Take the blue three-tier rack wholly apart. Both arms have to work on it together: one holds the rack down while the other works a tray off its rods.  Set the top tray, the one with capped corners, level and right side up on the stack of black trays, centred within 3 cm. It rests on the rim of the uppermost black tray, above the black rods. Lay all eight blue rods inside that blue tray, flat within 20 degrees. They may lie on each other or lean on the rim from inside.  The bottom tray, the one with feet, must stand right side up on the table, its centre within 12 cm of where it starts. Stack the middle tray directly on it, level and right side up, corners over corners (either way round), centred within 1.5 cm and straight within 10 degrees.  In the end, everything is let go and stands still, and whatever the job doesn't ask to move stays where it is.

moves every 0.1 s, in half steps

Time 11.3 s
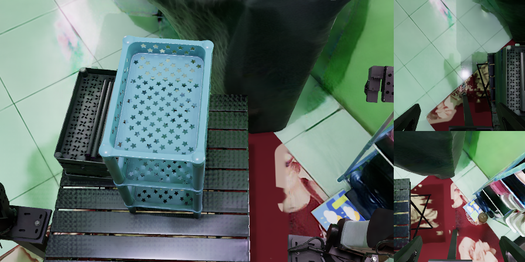C562 R601673366504588547600500492094 L379674386502589546600502492095

R478504497497498505500 L528494489499500492495
R456510493494496513500 L555488476500500485495
R441514492491496518500 L578482467500500479500
R431516488490496520493 L585478456500496473495
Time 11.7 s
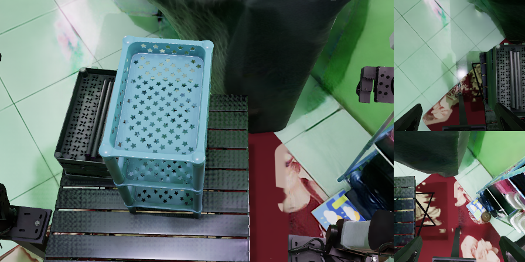C562 R596674366500589545600503494093 L387673384507589546599497489089

R426518486488498523493 L585474452499494471495
R426518486489498525500 L583476452498492469500
R427516483489498525500 L584476454497492470494
R427514483489498525500 L584476454496492468494
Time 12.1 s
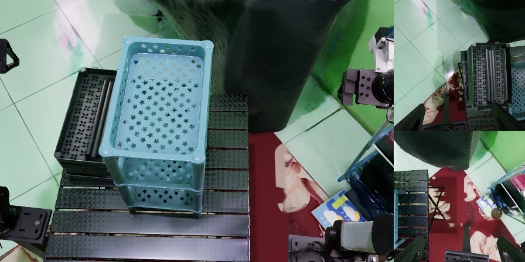C562 R585677365490591540599512497088 L401671378518587546598485489082

R426512484491498524500 L582476455496490468500
R426512484489498525493 L581474457498490469495
R426512484489498525493 L579472458498490469495
R427510483491500524500 L576472463498488469500
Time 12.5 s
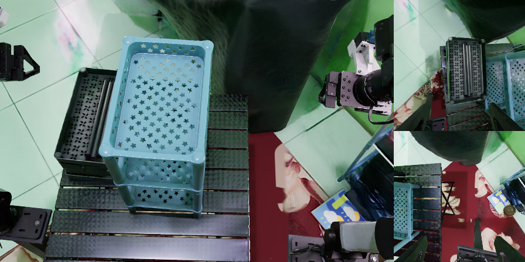C562 R575679363481592535598521498082 L415668371531585543595471488076

R426512484490498526495 L576472467498486469495
R426510486491498526500 L577472471501486470495
R426504492493498525500 L574472474501486470500
R424502493495498525500 L572472477501484470494
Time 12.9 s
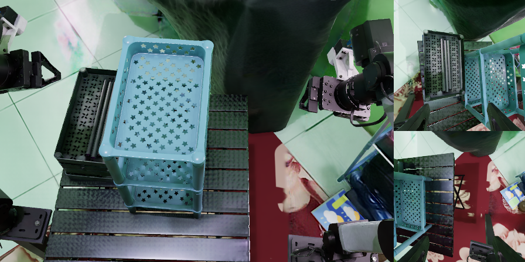C562 R564682361472592528595530499078 L429665364542580542590459488071

R422504493494498527500 L573474479501484470494
R425506495493498525500 L575476478499484471500
R425506495494498527493 L576474480501484470495
R423504495494498527493 L576474482501484470495
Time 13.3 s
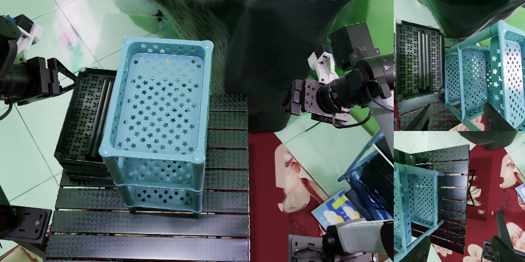C562 R555684359464590524593538499075 L440662358551575542585448490064

R423504495493498525500 L577476484499484471500
R423502495493498525495 L580478487499484471494
R421504496492498528500 L582476486499484471494
R424508497491498526500 L584476486502486472500
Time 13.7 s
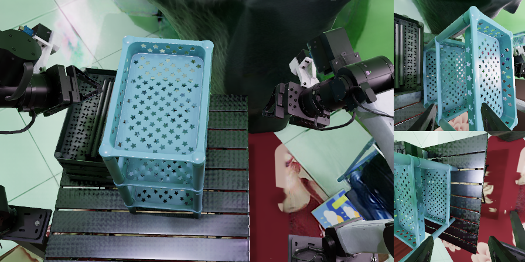C562 R545686358455587519589546499067 L453659353559569542578438492057

R413508496490496528500 L556480497502486479500
R402508496489494531500 L528486508501488485500
R422504498491496526500 L506488513501488491500
R424504499491496526493 L501492510503492495500
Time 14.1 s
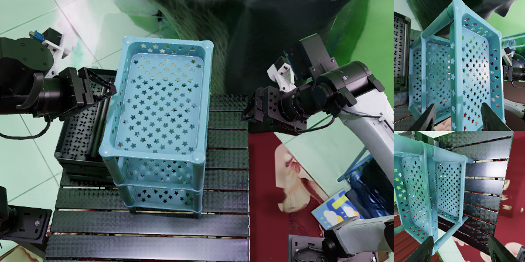C562 R532689356445582513583556498066 L460658351563564544573432494057

R429502500491498526493 L499494509503494497500
R425504497491496526500 L499494509503496497500
R443500499494496521500 L500496506
R450498501495498518500
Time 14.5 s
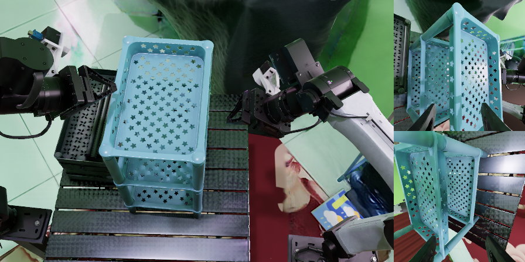C562 R524691355438578509578562496061 L461657352563563545572431495057

R454496502497498518500
R455498498497496516500
R459500496496496514500
R462498500496496514500
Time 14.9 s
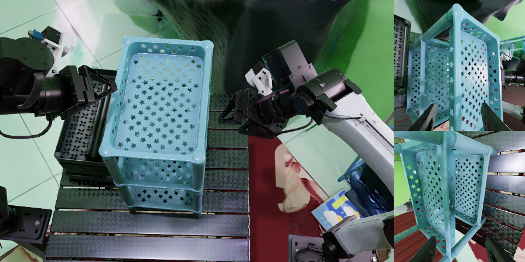C562 R520691355435575508575566496061 L461657352563563546572431495057

R466498498495496512500
R466500498495494512500
R467500496497494511500
R471500495497494511500
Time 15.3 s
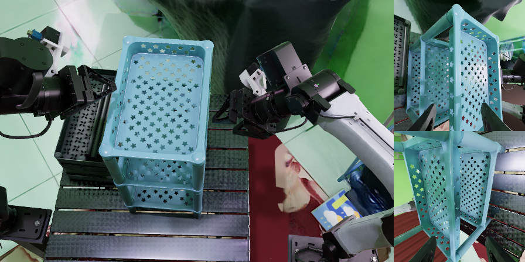C562 R517692355432573506573568495061 L460657352563562546572431495057

R477498495499496509500
R482496497498496507500
R485496499500496506500
R485496499500496506500
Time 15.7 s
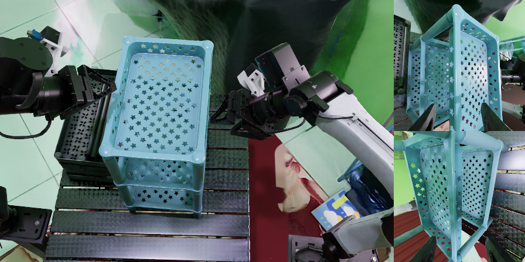C562 R516692355431572506572569495061 L460657352563562546572431495057

R487496498500496506500
R489496497
R493500498
R495500497
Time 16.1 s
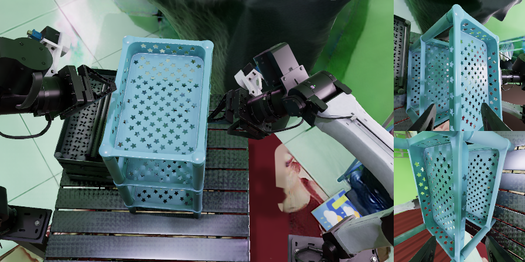C562 R514691355429571505571571496061 L460657352563562546572431495057

hold
hold
hold
hold
R489510497 L508512506
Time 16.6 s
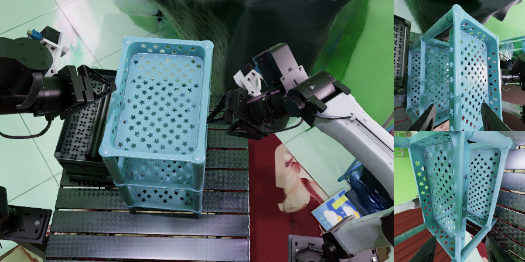C562 R514691354429570504570571496061 L460657352563562546572431495057

R477518495 L516520512
R477518495 L516518512
R480518502 L521512512
R483516512504506499500 L525510511
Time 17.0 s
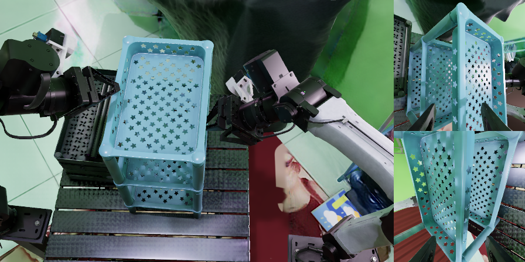C562 R510694352429570502570571496061 L461660354562563546572431496057

R483516512504506499500 L525514511
R485514511504506499500 L525516511
R491510511506506498500 L521512508
R492508513506504498484 L521512508499502498488
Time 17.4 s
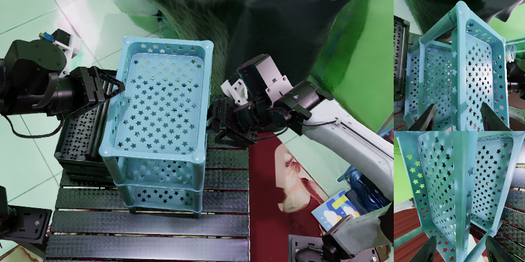C562 R508696352429570502570571495057 L463662355563562547572431495054

R492510513506504498484 L521512508499502498488
R489512512503504497491 L522514510500502500493
R492512509503504497500 L520510508
R497508509503504497500 L516508505
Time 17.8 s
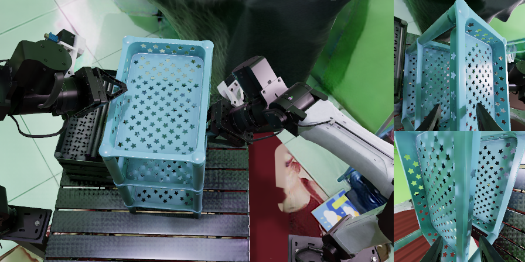C562 R506698352429570502570571495045 L465663356563562547572431495045

R501504510504504499500 L513506502
R501502510506504498500 L511506501
R503502510503504497500 L509506501
R503500510503504497500 L509506501
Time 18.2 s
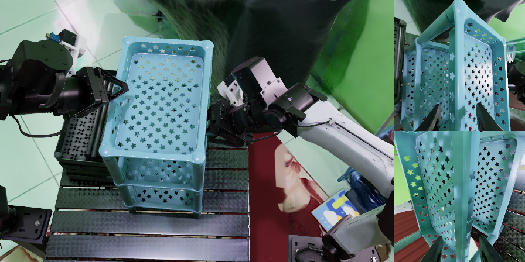C562 R506698353429570503570571495045 L465663356563562547572431495045

R502500508 L509506501
R502498506 L506504500
R501498504
R499496503
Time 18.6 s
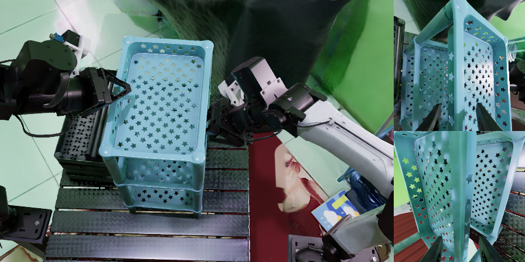C562 R506699353430571504571571495045 L467664356563563546572431495045

R499496503
R498496501
R498494501
R498494501
R500494500
R500494500
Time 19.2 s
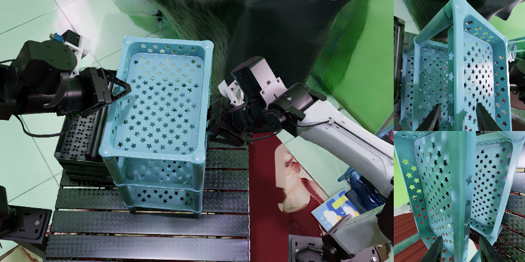C562 R506699354430571505571570495045 L467664356563562546572431495045

hold
hold
hold
hold
hold
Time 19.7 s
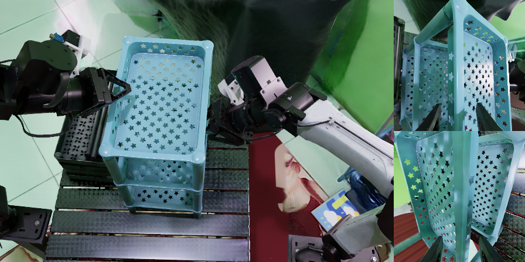C562 R506698354429571505571571495045 L467664356563562546572431495045

R499502498500500500460 L501500502500500500460
R499502498500500500460 L501502502500500500460
R499502498500500500477 L501502502500500500478
R502506499499500498490 L502502499497500499487
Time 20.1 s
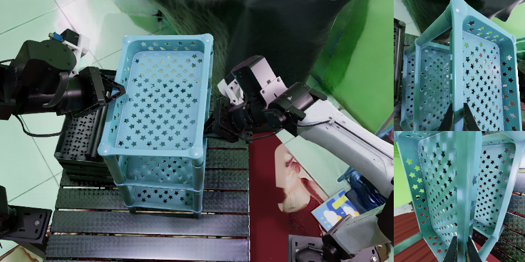C562 R505698354429570505570571495011 L466663357563562547572431494012

R502506499499500498490 L502504499497500499489
R502506499499500498490 L502504499497500499489
R502506499 L502504499497500499489
R502506499 L502504499
R501494497 L502498499
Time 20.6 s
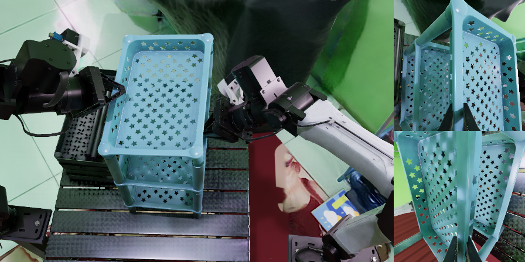C562 R505698354429570505570571495011 L466663357563562547572431494012

R501486497 L501492497
R504476501 L504486501
R507466502 L507480502
R512470505501504502490 L515480508498504501490
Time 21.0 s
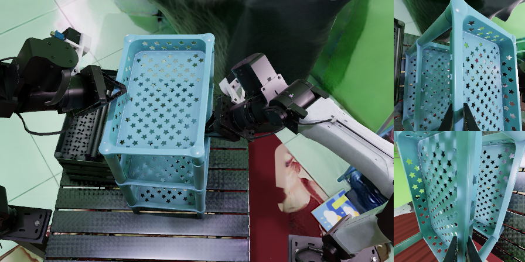C562 R507697353431572505572569495011 L467663357563563546572431495012

R515476508501504504490 L521482512499506498490
R523478512502506506490 L529482520501510497490
R531480513502508506490 L539482523501512497490
R542480512502510506490 L548482527503514497490
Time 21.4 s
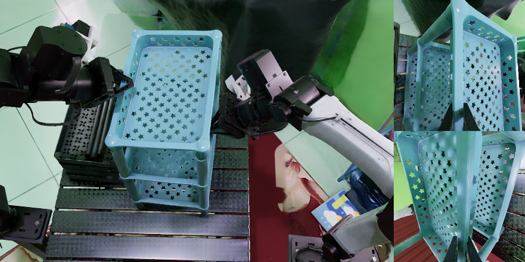C562 R510696356432573507572569491011 L471663361563564544573432494012

R545482511504512505490 L553482527503516497490
R545482511504510507490 L550484526503518497490
R542482512504510507490 L550484526503518497490
R538482513504510507490 L546484525503516497490
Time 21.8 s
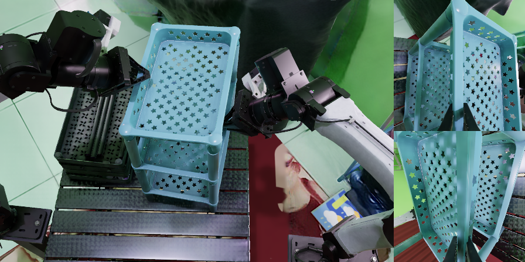C562 R518696358433573512572568486011 L478663366566564539572432489012

R535482510504508507490 L545482521505516496490
R528482508504506507490 L538482515505514496490
R523482505504504507490 L533482512505512496490
R513484502504502507490 L523482507503510497490
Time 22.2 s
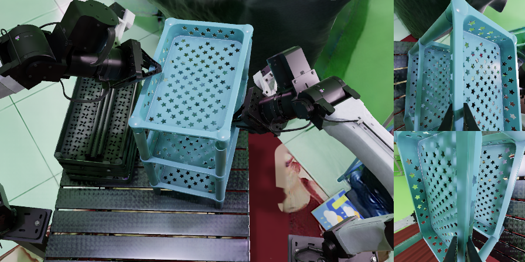C562 R522696360434574515571568483011 L483663370568564536572432486012

R506486500505502509490 L518484503503508497490
R501492497503500510490 L512488498503506497490
R499498498503500510490 L508492498503504497490
R497502499502500508490 L508494498503504497490
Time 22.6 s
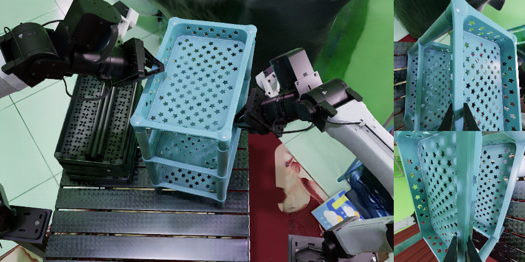C562 R523696360433573516571568483011 L484663370569564535571432485012

R497506499502500508490 L506498498
R498510501502498506490 L506502498
R499514503 L503506497
R499512503 L499504496
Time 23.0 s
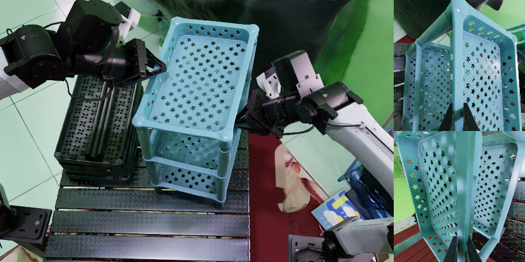C562 R523697360432572517570570483011 L485663370570562535570431483012

R498510501 L499502496
R498510501 L501502497
R498510501 L501502497
R498510501
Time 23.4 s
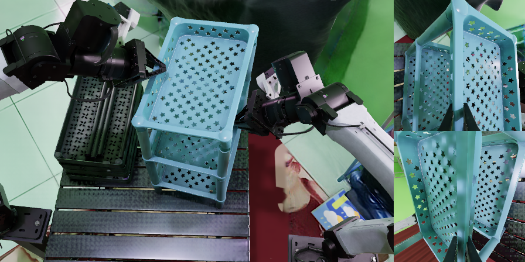C562 R523697360432571517569570483011 L485663370570562535570431483012

R498508501 L501502497
R500506500
R500506500 L501502497
R500506500
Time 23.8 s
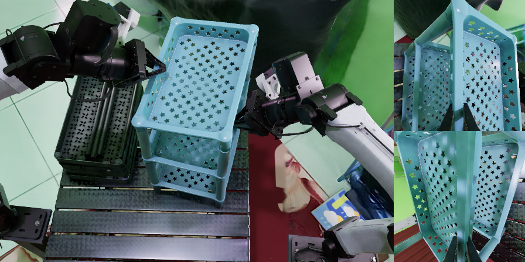C562 R523698360431571517569571483011 L485663370570562535570431483012

R502506499 L501502497
R501504497
R501504497
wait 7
R510524491491502492490
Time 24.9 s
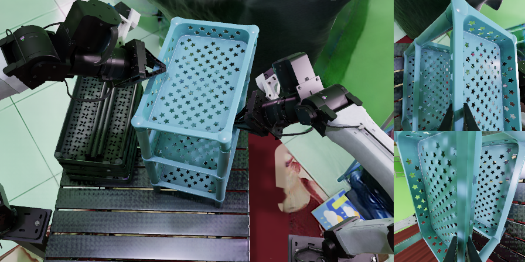C562 R523698360431570517568571484011 L485663370570562535570431483012

R516544484485504486490
R522560478479504481490 L498490501
R531574473474506477490 L498478501
R534584468470506472490 L498462501
